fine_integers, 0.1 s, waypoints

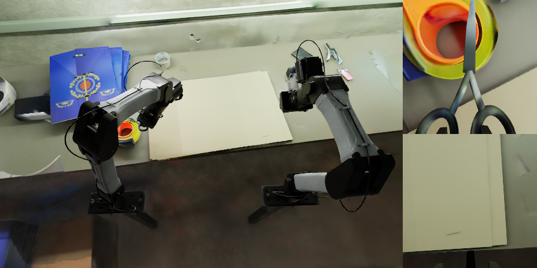R 282 -311 204, 39 2 -92, 5 -100 0, 34. L 280 223 124, 8 48 -88, 93 -35 -10, 25. Camera -189 24 902, 46 -2 -89, -4 -100 0
28201,-31112,20439,-30695,-800,-6167,3431,27984,22263,12395,-22728,-15243,-4898,2491

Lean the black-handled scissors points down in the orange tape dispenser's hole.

28260,-31078,20465,-30659,-762,-6243,3344,28218,23897,14397,-22419,-16593,-5449,1916
